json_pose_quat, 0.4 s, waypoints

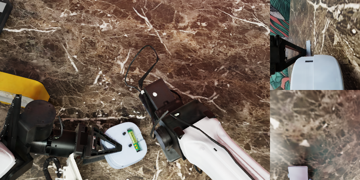R 268 -99 20, 16 -20 -97, 63 -73 25, 0. L 198 56 44, 16 -93 -33, -22 29 -93, 38. Camera 124 -13 754, 30 8 -95, 25 -97 0
{"right": {"position": [0.268, -0.099, 0.020], "rotation": [0.121, 0.929, 0.346, 0.042], "gripper": 0.000}, "left": {"position": [0.198, 0.056, 0.044], "rotation": [0.002, 0.138, -0.803, 0.580], "gripper": 0.038}}

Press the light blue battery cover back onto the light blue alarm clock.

{"right": {"position": [0.259, -0.082, 0.086], "rotation": [-0.015, 0.937, 0.348, -0.008]}, "left": {"position": [0.197, 0.058, 0.037], "rotation": [0.010, 0.149, -0.808, 0.570], "gripper": 0.022}}
